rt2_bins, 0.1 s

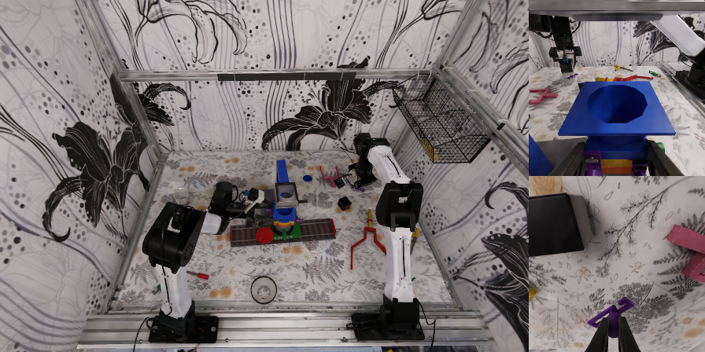R 506 -329 66, 8 -10 -99, 95 32 4, 11. L 327 33 149, -2 -99 -13, -100 2 0, 54. Camera -129 58 897, 64 0 -77, -1 -100 -1

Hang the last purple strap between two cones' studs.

0 127 128 126 128 129 128 255 128 128 128 128 127 128 216
